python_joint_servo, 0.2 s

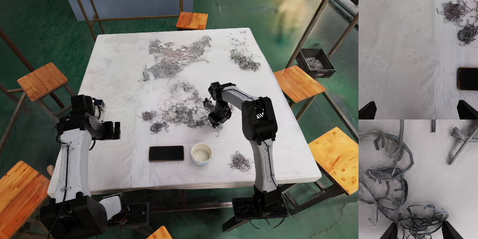R joints 14 131 102 -64 2 -18, 412 -177 14, -4 -3 -100, 53 -85 1, 52. L joints 11 69 68 -64 5 10, 272 322 207, 43 0 -90, 1 -100 0, 94. Camera -139 37 868, 57 -1 -82, -5 -100 -2
right.servo_j([0.249, 2.284, 1.774, -1.111, 0.027, -0.312])
right.gripper.move(0.052)
left.servo_j([0.200, 1.198, 1.182, -1.111, 0.084, 0.176])
left.gripper.move(0.094)

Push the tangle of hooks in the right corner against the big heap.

right.servo_j([0.256, 2.329, 1.839, -1.121, 0.019, -0.305])
left.gripper.move(0.095)
